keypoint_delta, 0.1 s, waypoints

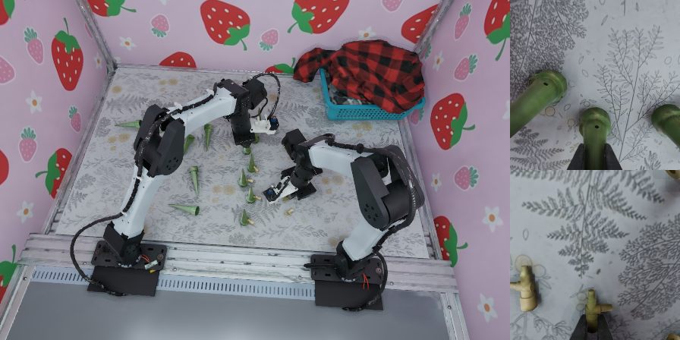R 134 862 394, -15 98 -8, -48 0 88, 7. L -9 824 565, 14 99 3, 19 1 -98, 15. Camera 876, 2 87 49, 100 -2 0

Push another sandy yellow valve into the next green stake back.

R502479503497501508504501495 L504484497495501510501501482
